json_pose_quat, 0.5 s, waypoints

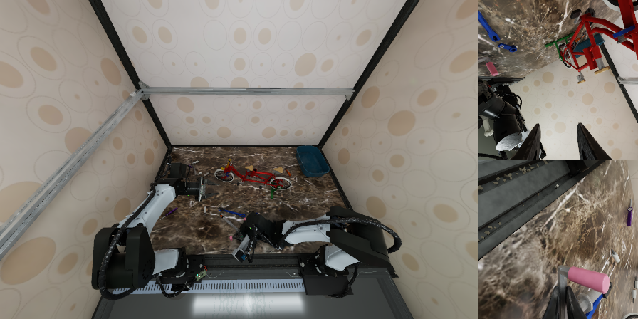R 112 68 39, 5 73 -69, 48 58 65, 9. L 275 157 192, 19 -89 -41, 89 -1 45, 36. Camera -55 63 793, 65 -1 -76, -1 -100 1
{"right": {"position": [0.112, 0.068, 0.039], "rotation": [0.075, -0.239, -0.887, -0.389], "gripper": 0.009}, "left": {"position": [0.275, 0.157, 0.192], "rotation": [0.498, 0.677, 0.495, -0.222], "gripper": 0.036}}

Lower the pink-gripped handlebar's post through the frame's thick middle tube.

{"right": {"position": [0.112, 0.069, 0.055], "rotation": [0.074, -0.237, -0.885, -0.394], "gripper": 0.000}, "left": {"rotation": [0.498, 0.677, 0.494, -0.222], "gripper": 0.037}}
